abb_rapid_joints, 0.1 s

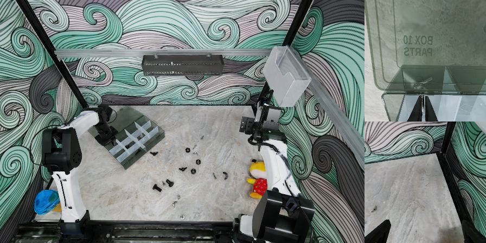R joints -14 78 66 -27 -3 -2, 400 -400 245, 76 -15 -64, -20 -98 0, 92. L joints 1 125 98 -63 0 -50, 417 308 49, 0 0 -100, 76 -65 0, 4. Camera -109 -85 866, 64 1 -76, 1 -100 -1
T_ROB_R: MoveAbsJ [-14.3,78.3,65.8,-26.7,-2.5,-1.8], vmax, fine, tool0;
T_ROB_R: g_MoveTo 91.6;
T_ROB_L: MoveAbsJ [0.5,125.3,98.2,-63.2,-0.4,-49.6], vmax, fine, tool0;
T_ROB_L: g_MoveTo 3.7;

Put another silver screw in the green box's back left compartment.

T_ROB_L: MoveAbsJ [0.7,125.9,95.3,-59.9,-0.3,-49.5], vmax, fine, tool0;
T_ROB_L: g_MoveTo 0.0;
